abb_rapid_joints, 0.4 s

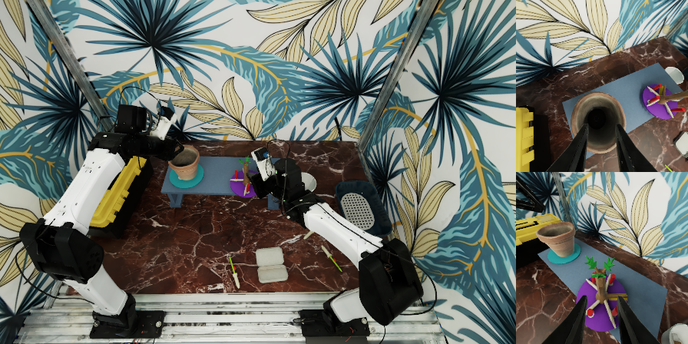R joints 29 83 57 4 -7 -3, 394 -63 240, 74 56 -37, 61 -80 0, 39. L joints -8 98 103 -48 17 9, 460 191 290, 63 -39 -67, -46 -89 8, 33. Camera -115 -56 882, 62 -2 -78, -1 -100 2
T_ROB_R: MoveAbsJ [28.6,82.7,57.2,4.3,-7.4,-3.5], vmax, fine, tool0;
T_ROB_R: g_MoveTo 39.4;
T_ROB_L: MoveAbsJ [-8.2,98.3,102.5,-48.3,17.2,9.3], vmax, fine, tool0;
T_ROB_L: g_MoveTo 32.7;

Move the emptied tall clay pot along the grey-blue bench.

T_ROB_R: g_MoveTo 40.1;
T_ROB_L: MoveAbsJ [-4.6,106.3,113.7,-57.3,14.7,7.0], vmax, fine, tool0;
T_ROB_L: g_MoveTo 31.6;
